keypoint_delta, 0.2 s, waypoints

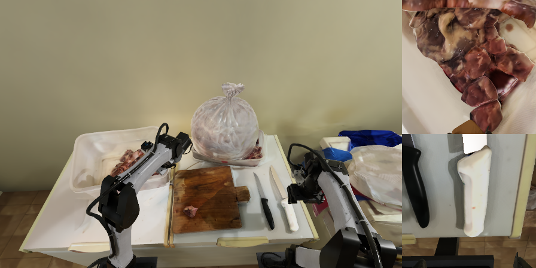R 364 734 299, 1 100 1, 100 -1 1, 64. L -222 709 460, -56 78 28, 47 2 88, 22. Camera 886, -2 74 68, 100 3 0

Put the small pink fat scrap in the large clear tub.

R500500500500500500500500500 L459486509488500476510501514
